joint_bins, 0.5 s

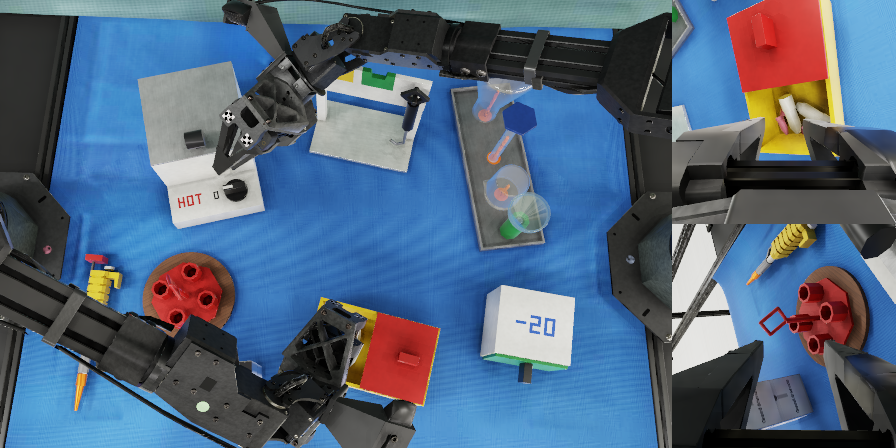R joints -21 30 -8 66 48 -18, 80 131 167, -46 72 -53, 50 -28 -82, 32. L joints -26 24 2 30 57 -14, -129 -7 95, 31 -33 -89, -83 37 -43, 32. Camera -180 4 819, 27 0 -96, 3 -100 1

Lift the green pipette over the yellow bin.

118 86 158 96 128 204 125 127 124 128 127 133 129 125
